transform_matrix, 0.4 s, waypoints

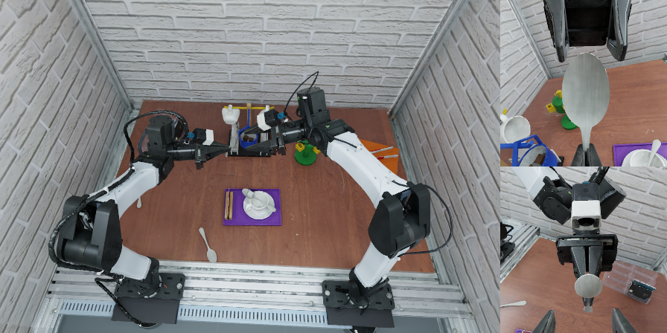R 322 21 326, -10 97 -23, 96 16 25, 45. L 332 91 270, 18 -98 -12, -95 -15 -27, 4. Camera -150 -5 932, 54 3 -84, 4 -100 -1
right matrix: -0.276 0.956 -0.099 0.322 0.191 0.155 0.969 0.021 0.942 0.248 -0.225 0.326; gripper: 0.045
left matrix: -0.248 -0.951 0.183 0.332 -0.159 -0.146 -0.976 0.091 0.956 -0.271 -0.115 0.270; gripper: 0.004

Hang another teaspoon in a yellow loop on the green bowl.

right matrix: -0.281 0.956 -0.081 0.325 0.201 0.141 0.969 0.047 0.938 0.257 -0.232 0.317
left matrix: -0.243 -0.951 0.191 0.332 -0.168 -0.153 -0.974 0.092 0.956 -0.268 -0.122 0.268; gripper: 0.000
